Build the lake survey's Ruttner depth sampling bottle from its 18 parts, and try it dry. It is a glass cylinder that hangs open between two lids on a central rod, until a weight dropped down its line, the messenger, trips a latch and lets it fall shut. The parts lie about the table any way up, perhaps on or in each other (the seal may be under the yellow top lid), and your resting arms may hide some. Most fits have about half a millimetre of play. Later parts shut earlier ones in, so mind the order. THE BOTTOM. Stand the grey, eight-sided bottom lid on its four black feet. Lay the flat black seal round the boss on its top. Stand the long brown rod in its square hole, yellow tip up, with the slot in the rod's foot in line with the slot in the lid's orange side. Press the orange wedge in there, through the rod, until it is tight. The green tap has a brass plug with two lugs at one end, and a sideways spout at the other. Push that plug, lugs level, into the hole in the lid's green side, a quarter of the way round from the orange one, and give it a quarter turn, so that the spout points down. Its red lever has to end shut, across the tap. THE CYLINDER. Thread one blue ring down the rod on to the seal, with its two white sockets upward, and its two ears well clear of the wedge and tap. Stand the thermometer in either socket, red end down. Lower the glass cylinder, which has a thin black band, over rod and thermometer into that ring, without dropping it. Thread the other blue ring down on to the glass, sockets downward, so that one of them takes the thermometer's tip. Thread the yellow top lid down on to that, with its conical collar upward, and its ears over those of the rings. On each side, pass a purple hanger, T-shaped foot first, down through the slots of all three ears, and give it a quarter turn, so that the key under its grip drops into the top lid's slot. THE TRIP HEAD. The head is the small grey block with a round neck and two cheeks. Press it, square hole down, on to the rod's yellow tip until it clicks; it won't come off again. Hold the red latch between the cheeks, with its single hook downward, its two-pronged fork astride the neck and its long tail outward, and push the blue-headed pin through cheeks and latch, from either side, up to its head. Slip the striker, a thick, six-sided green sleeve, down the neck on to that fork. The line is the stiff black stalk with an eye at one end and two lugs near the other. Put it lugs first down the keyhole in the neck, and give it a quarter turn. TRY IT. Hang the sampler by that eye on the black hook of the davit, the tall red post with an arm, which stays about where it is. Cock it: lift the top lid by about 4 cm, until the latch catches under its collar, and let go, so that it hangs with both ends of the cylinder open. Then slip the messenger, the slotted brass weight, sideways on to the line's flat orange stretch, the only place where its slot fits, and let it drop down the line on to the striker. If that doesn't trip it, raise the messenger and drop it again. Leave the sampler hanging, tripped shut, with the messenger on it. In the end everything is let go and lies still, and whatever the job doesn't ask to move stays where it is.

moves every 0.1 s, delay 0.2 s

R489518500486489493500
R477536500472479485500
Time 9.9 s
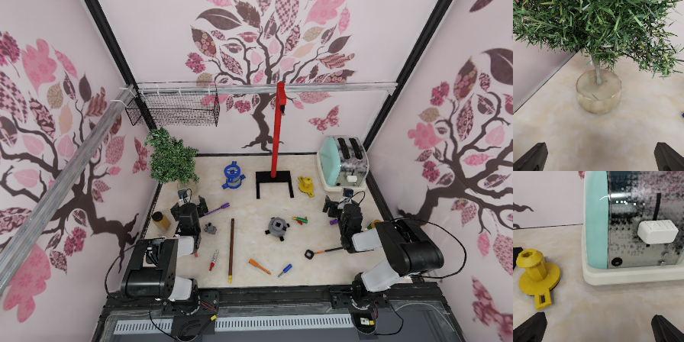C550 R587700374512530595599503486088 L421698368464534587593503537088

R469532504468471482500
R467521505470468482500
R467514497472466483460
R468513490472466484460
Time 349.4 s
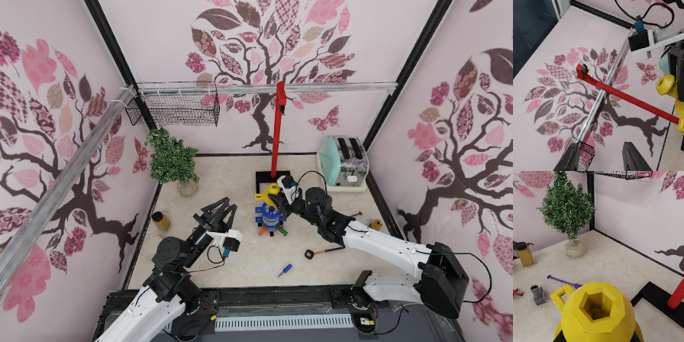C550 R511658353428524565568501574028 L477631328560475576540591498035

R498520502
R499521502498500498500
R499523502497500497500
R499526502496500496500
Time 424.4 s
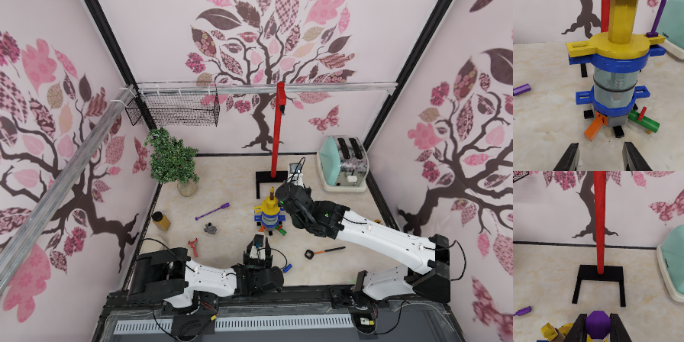C550 R524645355494538592600502506017 L501697325513528595599502486035

R500493498
R499492499
R500492499
R500492498
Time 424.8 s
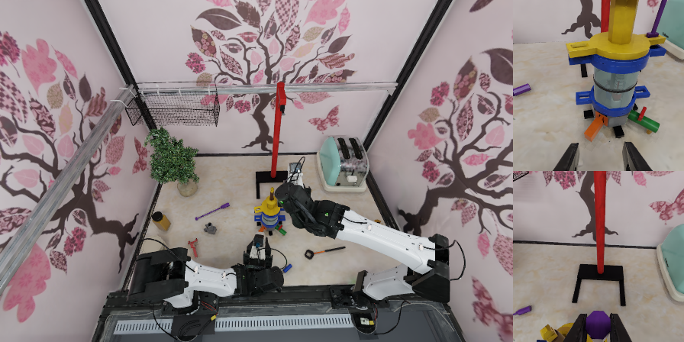C550 R524645355494538592600501506017 L501697325513528595599502486035

R500492498
R500492498
R500492498
R501492499
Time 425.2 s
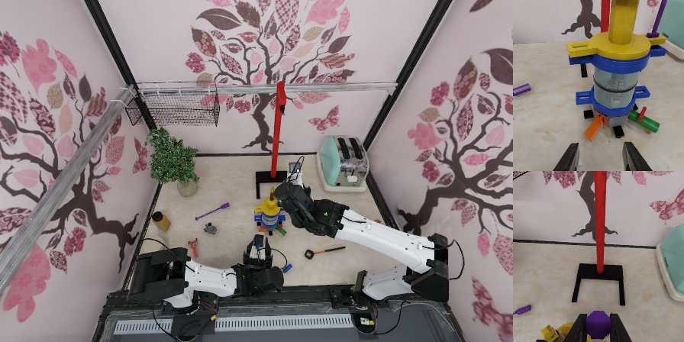C550 R524645355495539592600501506017 L501697325513528595599502486035

R501492499
R501493500
R501492501
R501492501503501502490
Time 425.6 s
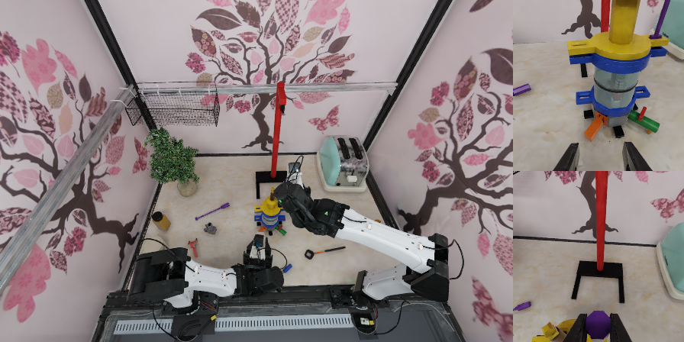C550 R524645355494541591600500507017 L501697325513528595599502486035

R501492501503501502490
R501493501503501502490
R501493501503501502490
R501493501503501502490
R501493501503501502490
R501494501
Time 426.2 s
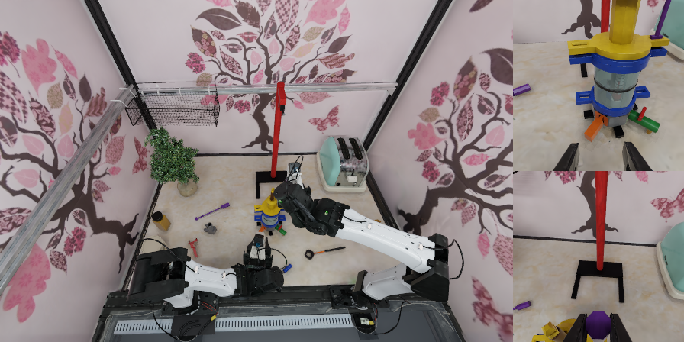C550 R524645355494541591600500507017 L501697325513528595599502486035

R501494501
R501495500
R501497500
R500498499
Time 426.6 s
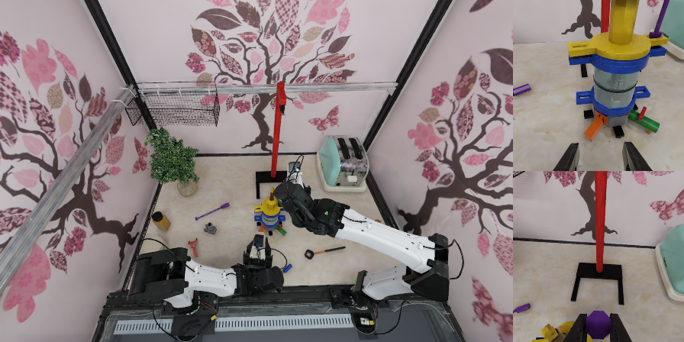C550 R524644355495539592600500506017 L501697325513528595599502486035

hold
hold
R499502499
R499502500
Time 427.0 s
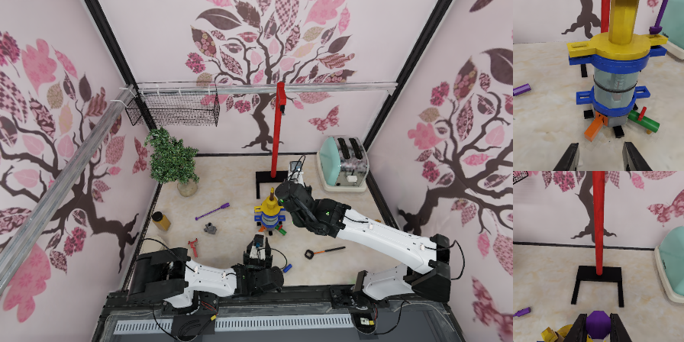C550 R524643355495538592600501505017 L501697325513528595599502486035

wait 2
R499504499497499499490
R499506499495498499490
R499506499495498499490
R498504500495499499490
R498502501496499499490
R499501501497499499490
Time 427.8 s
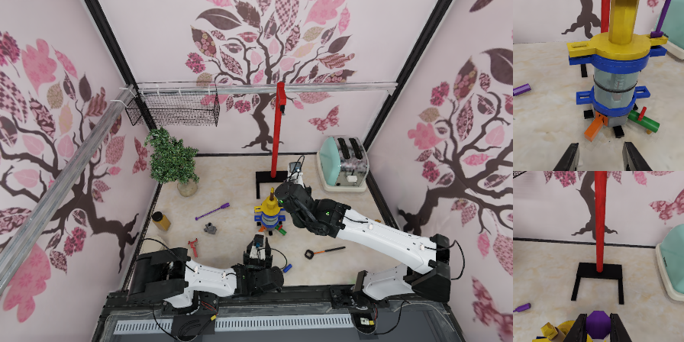C550 R524644354494540591600500506017 L501697325513528595599502486035

R498502502
R498503502
R498502501
R498503501
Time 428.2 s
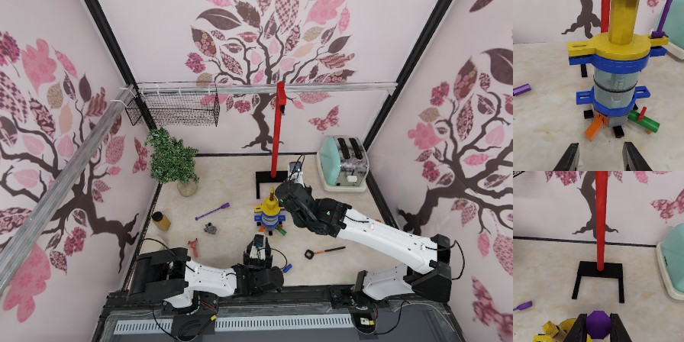C550 R524644354493541591600500507017 L501697325513528595599502486035

R500502501
R500502501
hold
hold
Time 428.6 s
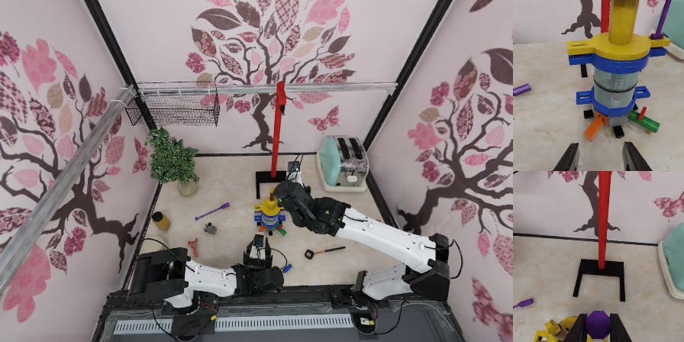C550 R523645354493542590600499508017 L501697325513528595599502486035

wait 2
R500501501501501501490
R500503502501502502490
R500506502
R500509502
R499509501
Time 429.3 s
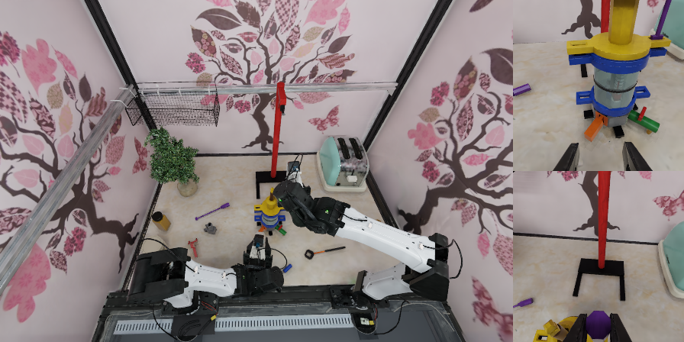C550 R523645354493543590600500508017 L501697325513528595599502486035

R499511501
R499511501
R499510501
R500509500
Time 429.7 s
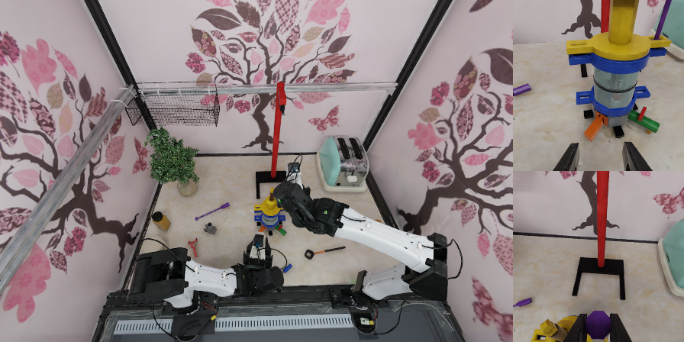C550 R523647354494543590600500507017 L501697325513528595599502486035

R501509500
R501509500502502501490
R500508499502502501490
R501508499502502502490
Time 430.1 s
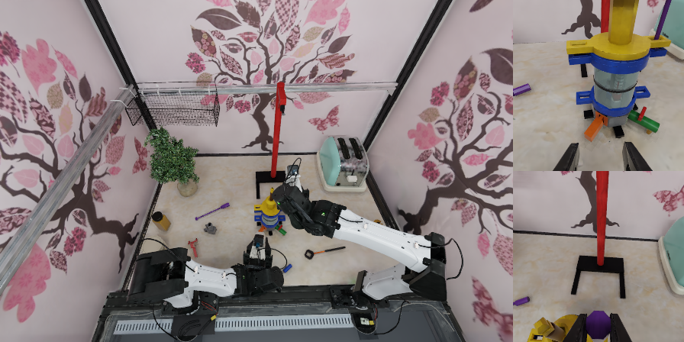C550 R523650355494543590600500507017 L501697325513528595599502486035

R501508499502502501490
R501509500502503501490
R501507499503503501490
R501508500503503501490
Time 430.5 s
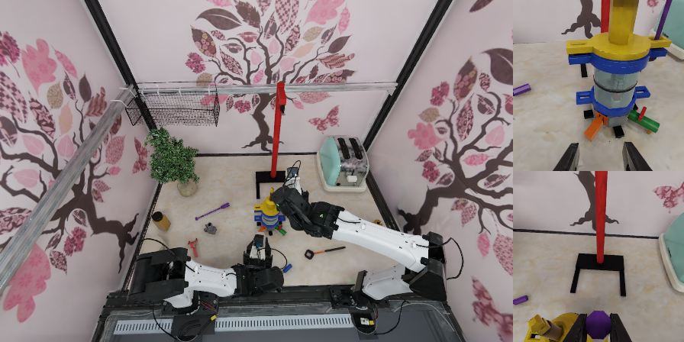C550 R523652354495544590600500506017 L501697325513528595599502486035

R501510499502503500490
R501509499502503500490
R500508499502503500490
R500510498503503500490
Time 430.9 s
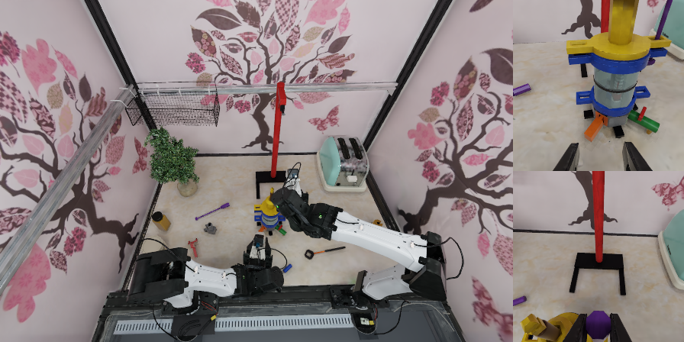C550 R524654355496544590600501504017 L501697325513528595599502486035

R500511498503503500490
R500510498503502500490
R500509498503503500490
R500509498503503500490
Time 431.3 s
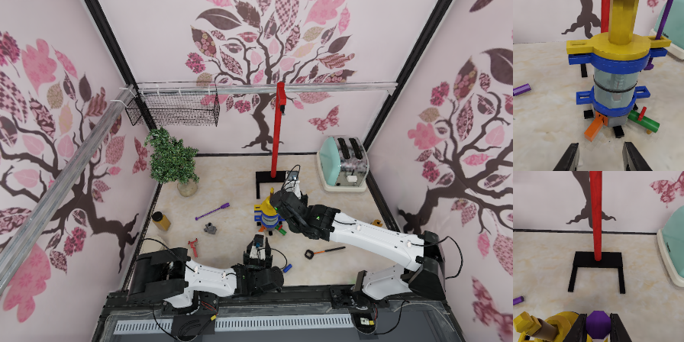C550 R524657355498544590600501502017 L501697325513528595599502486035

R499508498502503500490
R500510498502502500490
R500510498502502500490
R501509497503502500490
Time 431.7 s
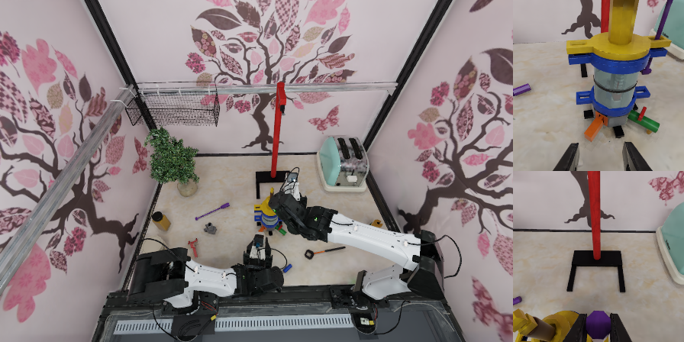C550 R524659355499544590600501501017 L501697325513528595599502486035

R500509497503502500490
R499510497503502500490
R498509498502502499490
R499510498
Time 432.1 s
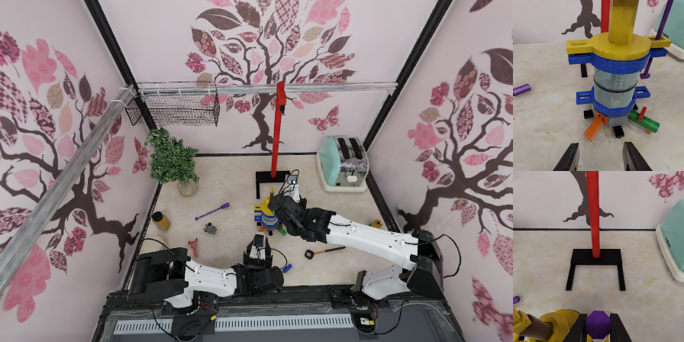C550 R524661354499544590600501500017 L501697325513528595599502486035

R499510498
R500508498
R500509498503501500490
R500511497503501500490
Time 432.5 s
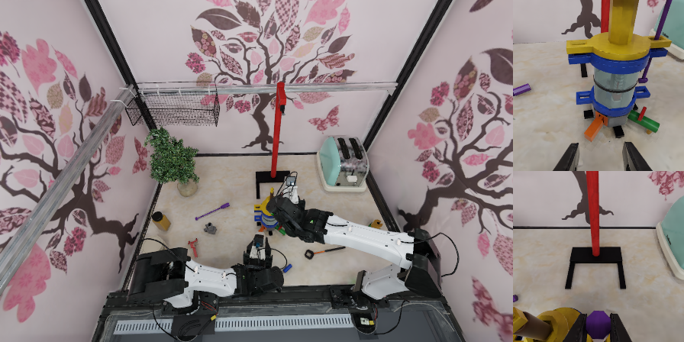C550 R524663354500544590600501499017 L501697325513528595599502486035

R500510497
R500509498
R500509498
R500509498
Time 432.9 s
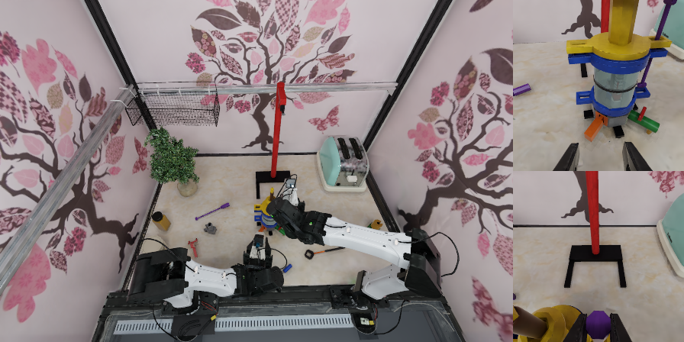C550 R524666354500544590600501499017 L501697325513528595599502486035

R500510498
R500510498
R500509498
R500510498
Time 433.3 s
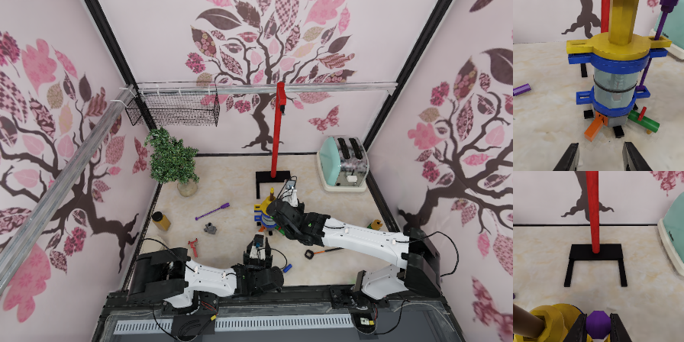C550 R524668354500544590600502499017 L501697325513528595599502486035

R500510498
R500510498
R500512497501500498490
R501513497
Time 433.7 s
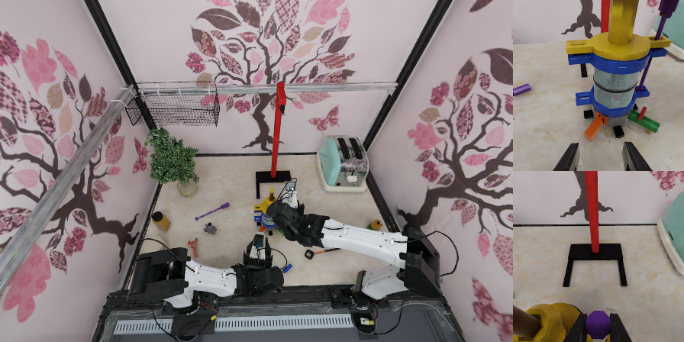C550 R524669354501543590600502499017 L501697325513528595599502486035

R501513497
R500500500500500500490
hold
hold
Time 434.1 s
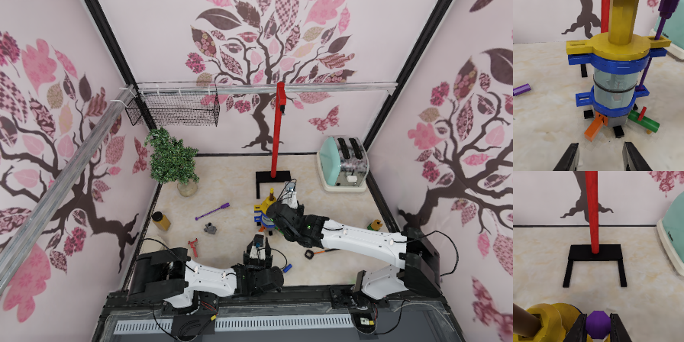C550 R524669354501542591600501499017 L501697325513528595599502486035

hold
R497502499500498500490
R495503500501497500490
R495506500501496500490
R495510499501495500490
R496510499501496501490
R497513499500496501490
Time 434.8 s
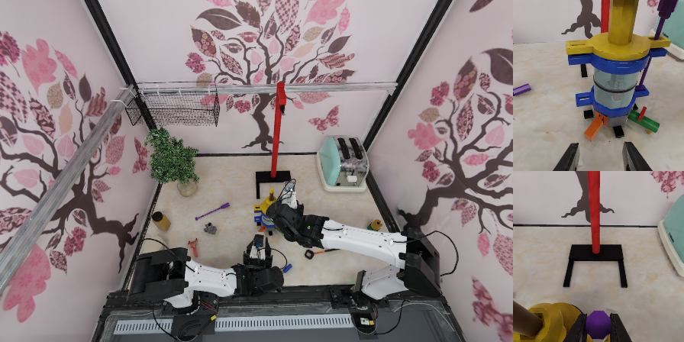C550 R523669354500542591600500500017 L501697325513528595599502486035

R498516499500496500490
R498516499499497500490
R499518498
R500520498498498499490
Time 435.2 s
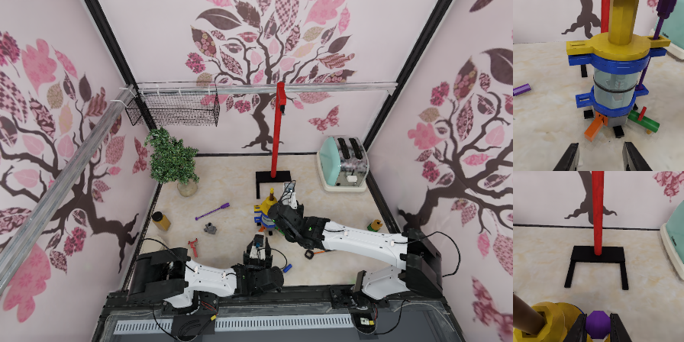C550 R523669354498540592600500503017 L501697325513528595599502486035

R500520498498498499490
R500520498497498499490
R500520497497498499490
R500520497496498499490
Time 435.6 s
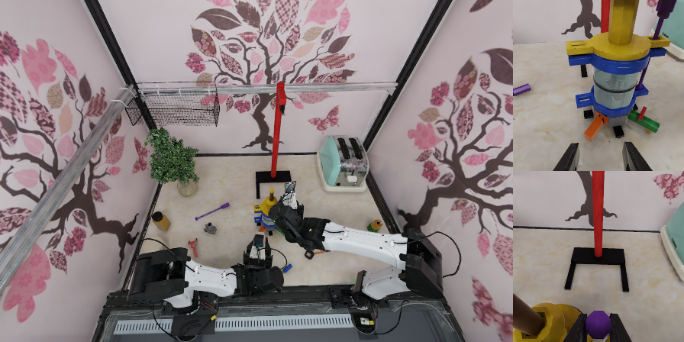C550 R523669354497539592600500503017 L501697325513528595599502486035

R500520497496498499490
R500520497496498499490
R500520497496498499490
R500520497496498499490
R501517497497498499490
R501514498497499498490
R501510498498499499490
R500506498
R499503498499499499490
R499500498
R498498498499499500490
R498496499
R498497499
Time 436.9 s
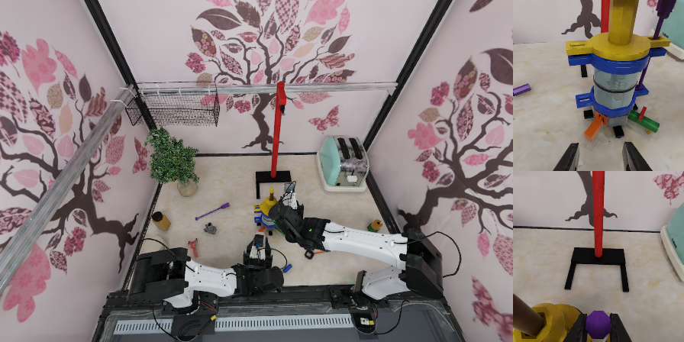C550 R523669354497539592600500503017 L501697325513528595599502486035

R499498499
hold
hold
hold
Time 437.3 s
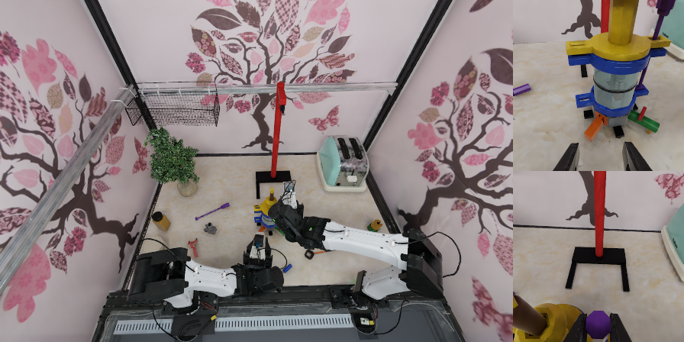C550 R523668354497540592600499504017 L501697325513528595599502486035

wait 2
R499497500501497500490
R498495500501495500490
R499494500501494500490
R502493500502495501490
R503494500502497501490
R504496500
R503498500
